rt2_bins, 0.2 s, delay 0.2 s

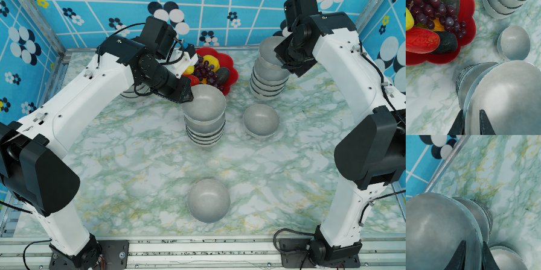R 501 -259 183, 48 -18 -86, -72 -64 -27, 17. L 388 42 178, 20 -46 -86, -55 -78 29, 16. Camera 4 -2 711, 45 0 -89, -1 -100 -1

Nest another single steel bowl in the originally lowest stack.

0 129 129 129 128 128 128 255 128 128 128 128 128 128 255
